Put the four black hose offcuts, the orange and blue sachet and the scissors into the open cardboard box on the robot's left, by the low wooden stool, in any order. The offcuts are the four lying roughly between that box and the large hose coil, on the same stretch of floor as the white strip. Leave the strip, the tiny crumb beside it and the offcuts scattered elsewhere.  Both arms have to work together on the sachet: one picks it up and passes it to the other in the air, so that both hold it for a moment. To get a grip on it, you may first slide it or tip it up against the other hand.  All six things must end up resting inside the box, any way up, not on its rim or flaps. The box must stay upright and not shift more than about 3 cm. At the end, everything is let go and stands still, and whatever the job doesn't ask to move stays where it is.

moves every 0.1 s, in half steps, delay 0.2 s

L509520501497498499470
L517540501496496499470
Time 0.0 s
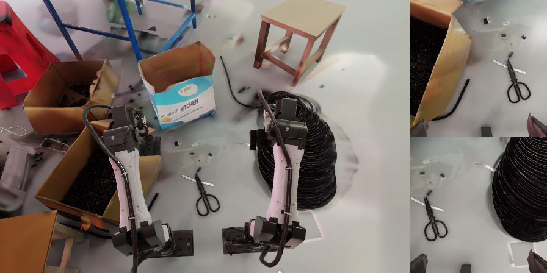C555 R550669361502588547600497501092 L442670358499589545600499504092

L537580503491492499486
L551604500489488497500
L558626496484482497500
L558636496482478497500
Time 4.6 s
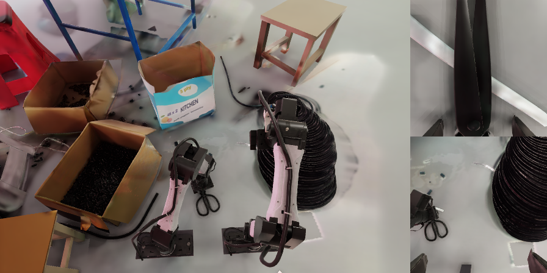C555 R550669361502588547600497501092 L489789364501600499593500536062

L496516493496500501494
L493516492496500501488
L492514490497500503488
L492514488497500503488
L489516487495500504488
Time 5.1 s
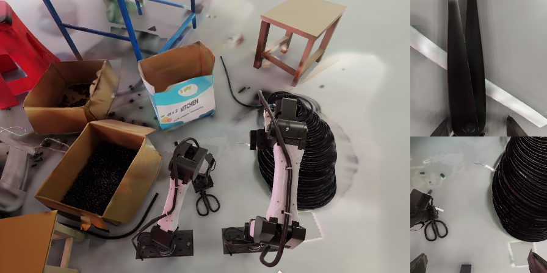C555 R550669361502588547600497501092 L490789365502600499593499536047

L491516484495500504488
L491516484495500504488
L490514482494500502488
L490514482494500502488
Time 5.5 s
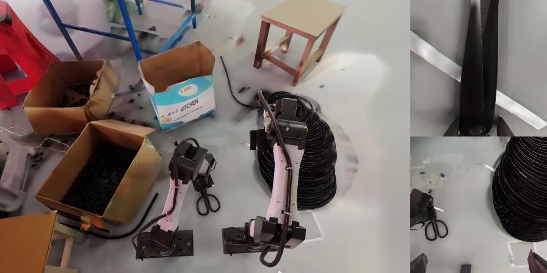C555 R550669361502588547600497501092 L490789365502600500593499536032

L489514480494500502494
L490514482495500504494
L489514480495500504494
L489514480495500504504
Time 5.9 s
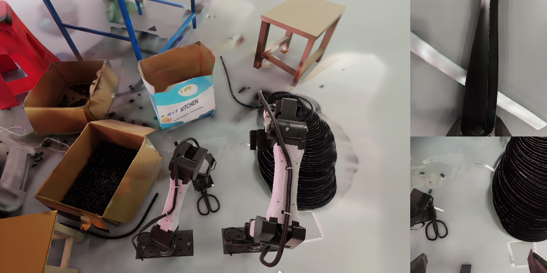C555 R550669361502588547600497501092 L490789365501600500593499536030

L489514480494500502500
L489514480494500502500
L489514480494500502500
L489514480495500504500
L489514480495500504500
L491488486495500504500
L494462489494500502500
L485414499496502501500
L475366514500506500500
L447338538511514494500
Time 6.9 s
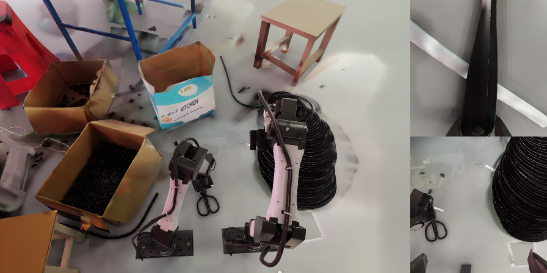C555 R550669361502588547600497501092 L488788361498600492593504536030

L413342543516520492500
L382360526511526494500
L372372502504532499500
L373376498504538499500
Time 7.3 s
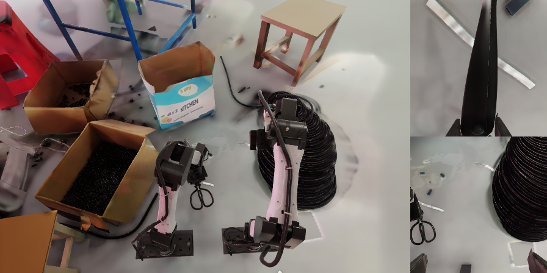C555 R550669361502588547600497501092 L480767367501600496594501534030

L377372503508540499500
L375372512510540499500
L373368525515540499500
L364374528516540499500
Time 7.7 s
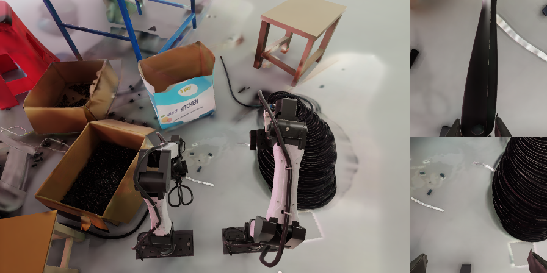C555 R550669361502588547600497501092 L457748364502600491597501522030

L358382524515542501500
L351396520513542502500
L348404517513544502500
L340426513509544503500
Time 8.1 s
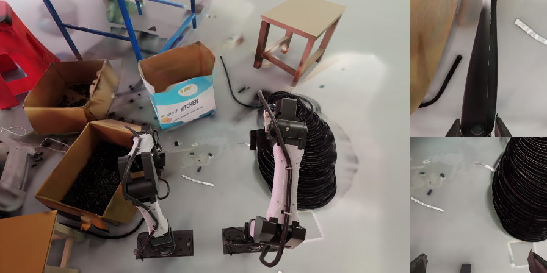C555 R550669361502588547600497501092 L437734367503600493599498512030

L338452507505544503500
L339476504501546502500
L337486505501546502500
L342512506503546503500
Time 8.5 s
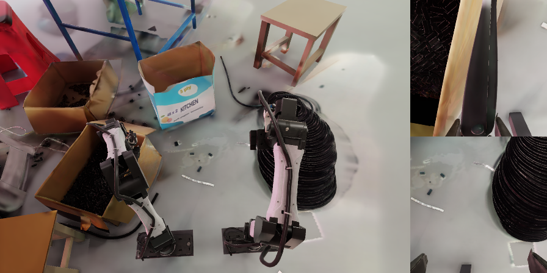C555 R550669361502588547600497501092 L407724370503600497600497496030

L348534504503548503500
L373570498501538502500
L394596497501528502500
L427618495501520502500
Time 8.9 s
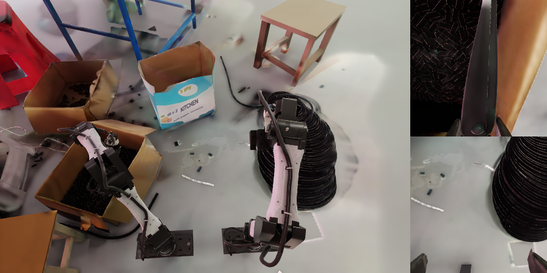C555 R550669361502588547600497501092 L382732372503600497598496479030

L446628497501514502500
L472628490498510501500
L493636479495506497500
L503618472494504496500
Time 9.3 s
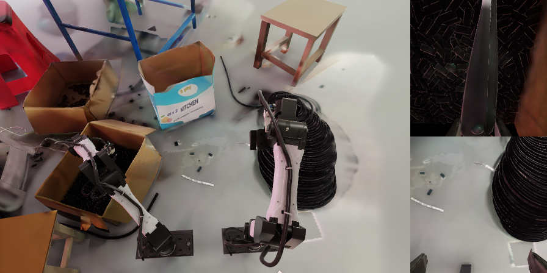C555 R550669361502588547600497501092 L371755375500600500596500472030

L503596472494502496500
L500560475495502497500
L496540480
L496532480
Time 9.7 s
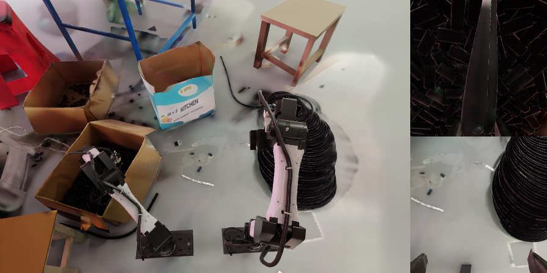C555 R550669361502588547600497501092 L372774374502600499596498471030

L496532480
L498520480
L498508480
L496498480
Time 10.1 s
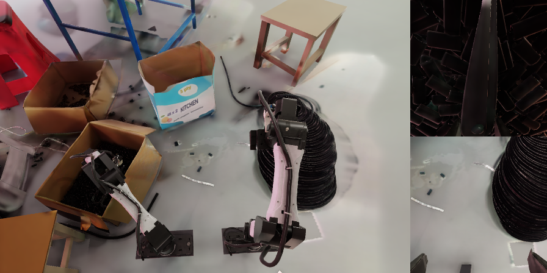C555 R550669361502588547600497501092 L372780373502600498596498471030

L494496483
L496496480497502499521
L496496480497502499521
L496496482497500499512
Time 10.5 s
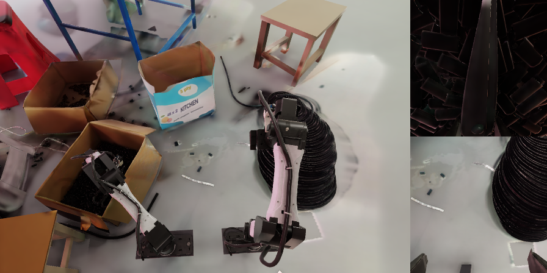C555 R550669361502588547600497501092 L372780373502600498596498471039

L497494491
L499492498
L500492500
L499492503
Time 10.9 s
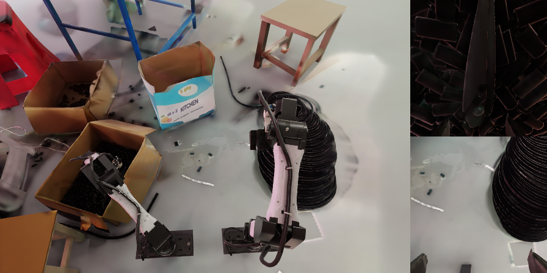C555 R550669361502588547600497501092 L371781371503600497596497471050

L497490505
L496488506
L496490506
L496490506
L496490506
L496490506
L496490506
L497492505
L497494503
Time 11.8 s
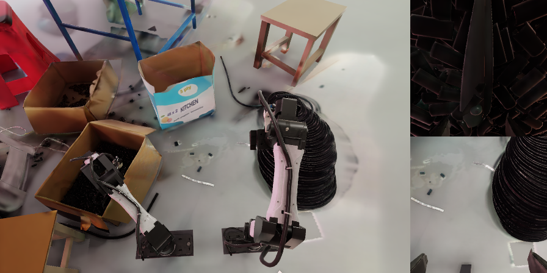C555 R550669361502588547600497501092 L371781371503600497596497471050

hold
hold
hold
L505474503
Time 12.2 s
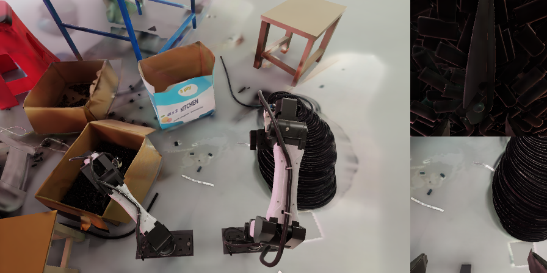C555 R550669361502588547600497501092 L371780371502600498596497471050

L509448503
L517402507
L523370507
L532352508501502502494
L539352515501504502494
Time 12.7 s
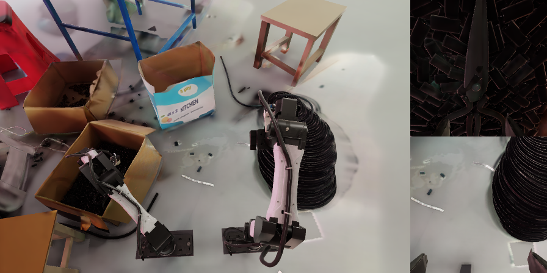C555 R550669361502588547600497501092 L372766370503600497596497471050

L554360518501508502492
L559364527503510503495
L585382535506512504500
L607398543506514504500
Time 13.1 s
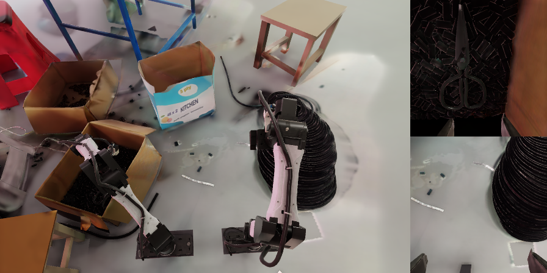C555 R550669361502588547600497501092 L380744370504600495594495467041

L637442539503512501500
L657486530497510497500
L662528525494508496500
L658546526495506497500
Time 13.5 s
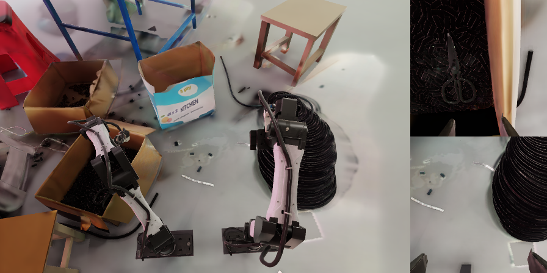C555 R550669361502588547600497501092 L402725378500600499590499456040

L654558521495504497500
L650564520495502497500
L643574518495500497500
L640584517496500499500
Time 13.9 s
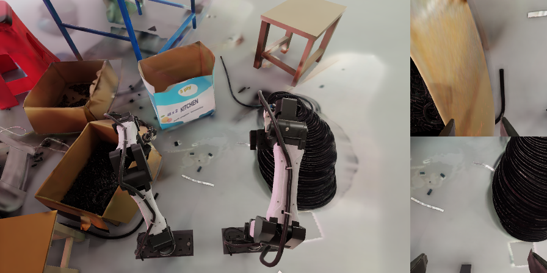C555 R550669361502588547600497501092 L428732383500600498585499448040

L637598514495500497500
L633614507491500499500
L626636500485500499500
L624648493481500500500
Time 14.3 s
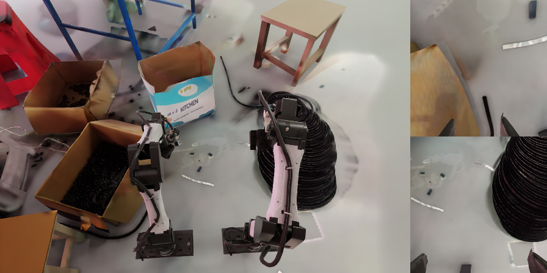C555 R550669361502588547600497501092 L451740390500600505582503443040

L618648493483500499500
L614640496485502501500
L595618500488500502500
L582600507492500501500
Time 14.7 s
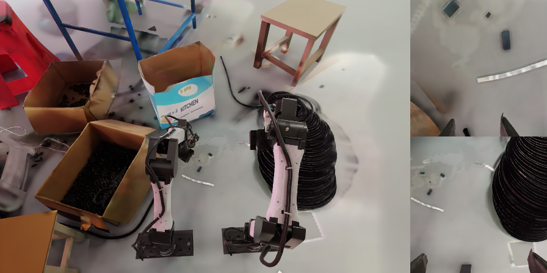C555 R550669361502588547600497501092 L472760391500600500579500438040

L556572509
L535558505
L517546501496496501500
L510540499
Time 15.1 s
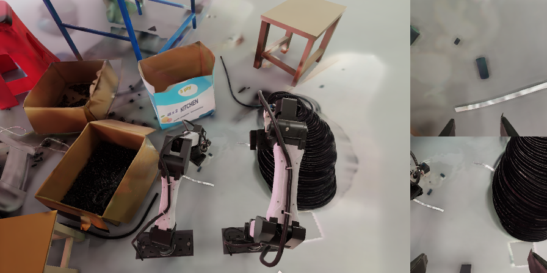C555 R550669361502588547600497501092 L483769392500600499577499437040

L507538496494498502500
L506538494494498502500
L506538494494498500500
L506540492494498500500
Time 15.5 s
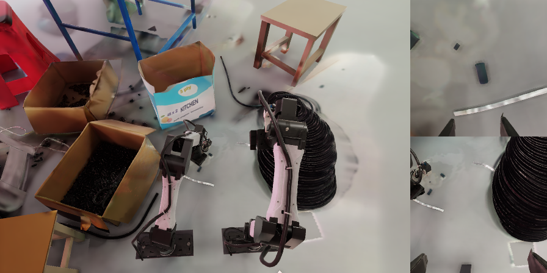C555 R550669361502588547600497501092 L483769393500600499578500437040

L505534490494500502500
L504520492
L504506501
L501500504
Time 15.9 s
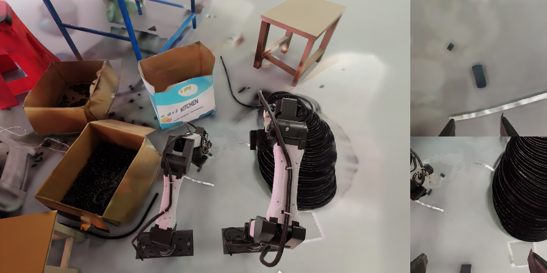C555 R550669361502588547600497501092 L484774392499600496578498438040

hold
hold
hold
L503528503500476500500
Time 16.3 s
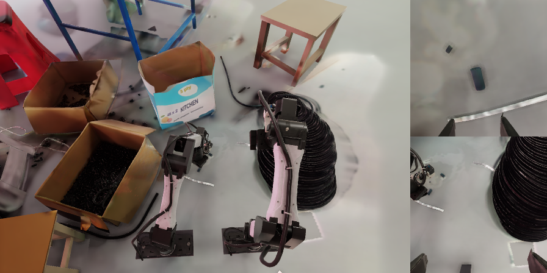C555 R550669361502588547600497501092 L484773392499600497578499438040

L506556506497454499500
L504570501496458499500
L502568493496472499500
L503546497500486500500
L504530501500494500500
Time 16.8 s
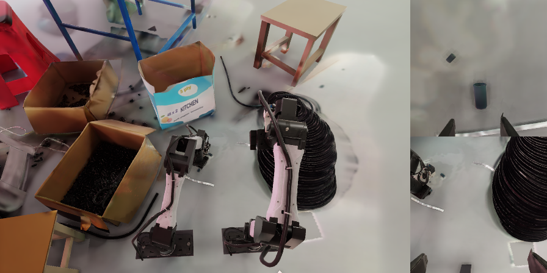C555 R550669361502588547600497501092 L484784393499600496588499452040

L504520501
L503518501
L502514499
L502510499
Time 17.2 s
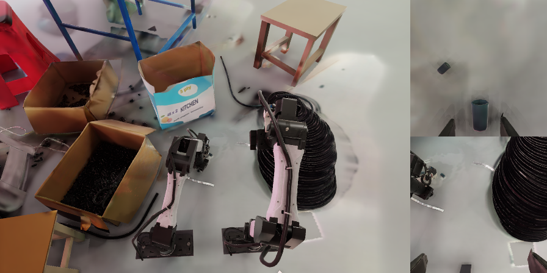C555 R550669361502588547600497501092 L484788393499600496589499455040

L502506499500500500495
L501506497500500500495
L501506497500500500492
L499506496500500500492
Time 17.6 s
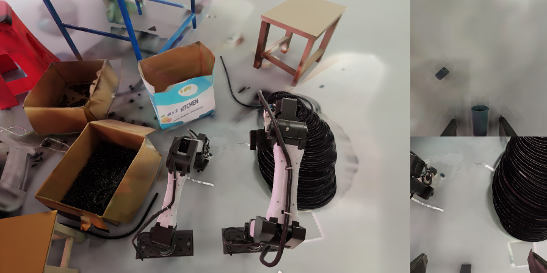C555 R550669361502588547600497501092 L485789394499600497589499455036

L499506496498500501492
L498506494498500501492
L498506494498500501492
L497506492498500501492
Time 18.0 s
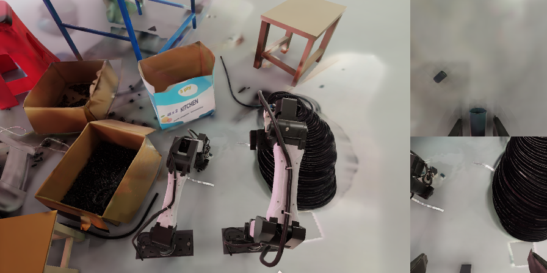C555 R550669361502588547600497501092 L485789394500600497589499454025

L497506492498500501492
L497506491498500501492
L497506491496500501494
L496506489496500501495
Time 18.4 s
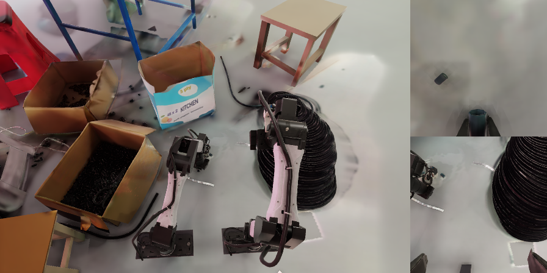C555 R550669361502588547600497501092 L486789394500600498589499454014

L497506491496500501495
L497506491496500501495
L497506491496500501495
L497506491498500501506
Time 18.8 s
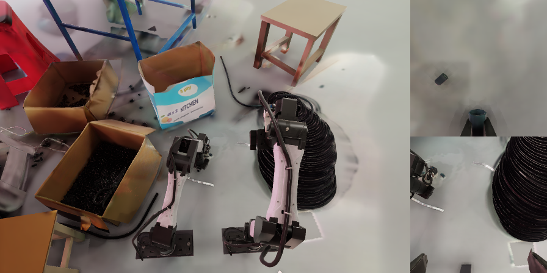C555 R550669361502588547600497501092 L486789394500600498589499454010

L495506491
L496478493
L495448497
L474398504500488500500
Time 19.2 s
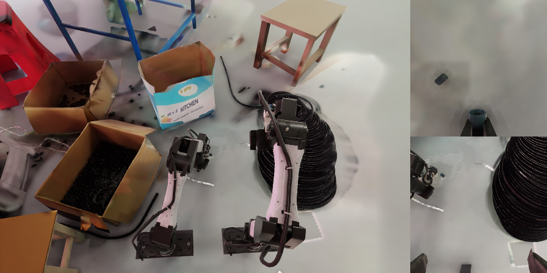C555 R550669361502588547600497501092 L486789394500600498589499454010

L457346516508478499500
L444302542522470497500
L433280558530464496500
L425286548529462499500
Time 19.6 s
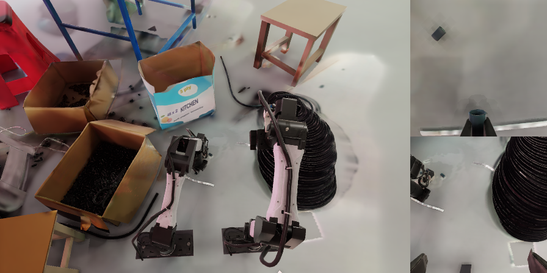C555 R550669361502588547600497501092 L482781389498599490591497459010

L421302530523464501500
L416312526523464501500
L408310534525464500500
L395306545532462500500
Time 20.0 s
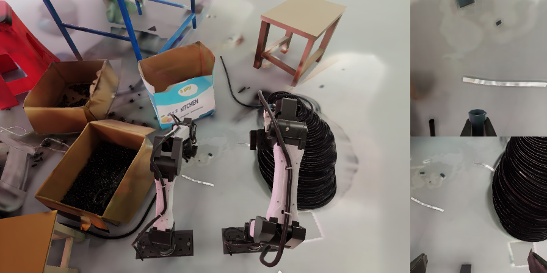C555 R550669361502588547600497501092 L468751392499600495598500479010

L387306546535460503500
L372322540533460504500
L360336536533458504500
L346360530531458505500
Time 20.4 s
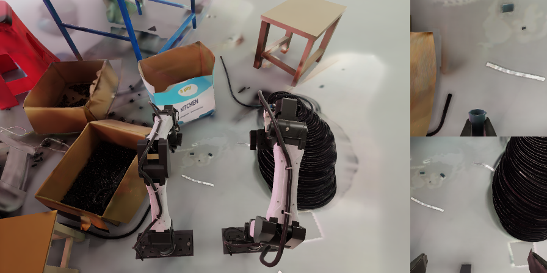C555 R550669361502588547600497501092 L451729396499600501600501500010

L335378525530458507500
L330414522525458506500
L330450520521460506500
L334498515516458503500
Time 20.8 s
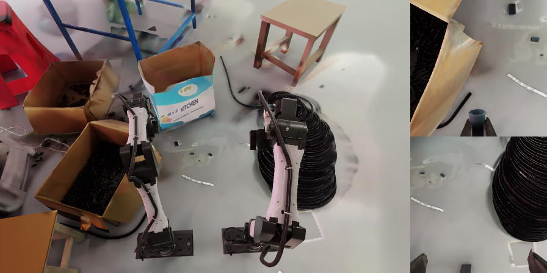C555 R550669361502588547600497501092 L428714400496599511598501521010

L339522511516456503500
L360552510516464503500
L376570513514474504500
L411600506509486501500
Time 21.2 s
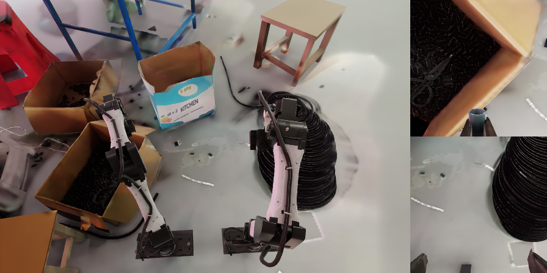C555 R550669361502588547600497501092 L397720403491598517588501547010

L436632498502494499500
L465648488
L479652488
L492646488
